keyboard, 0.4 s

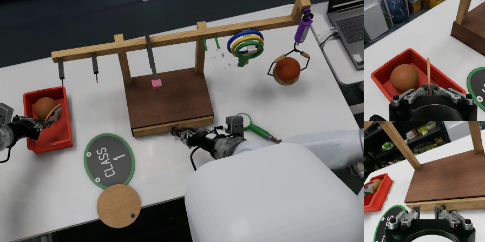R -7 1179 547, -59 60 55, 81 48 34, 27. L -402 1223 592, 33 76 56, 86 1 -51, 5. Camera 1314, 0 90 44, 100 0 0

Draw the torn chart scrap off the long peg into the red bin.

R> d6 f31 w2 k4 e4 j4 z3 L> f26 x5
